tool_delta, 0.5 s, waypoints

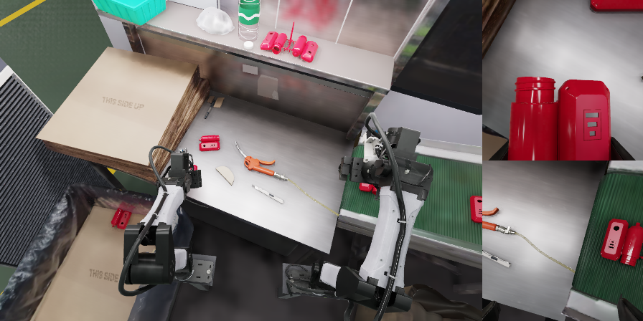R 348 643 351, 6 86 51, 99 0 -12, 91. L -195 885 446, -5 83 56, 100 0 9, 71. Camera 962, 1 86 51, 100 -2 0

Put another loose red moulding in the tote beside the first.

R499500500500500500501 L400400469491497509489
